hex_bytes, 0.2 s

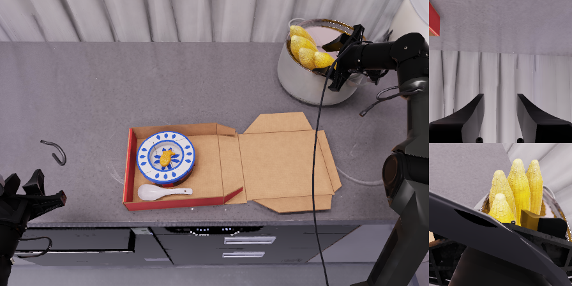R 284 543 585, -47 64 61, 38 -47 79, 60. L -348 508 230, -19 39 90, -98 0 -20, 37. Camera 711, 0 85 52, 100 0 0

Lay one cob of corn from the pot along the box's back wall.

8048027FC8008008004D27FD7F8802800800800933
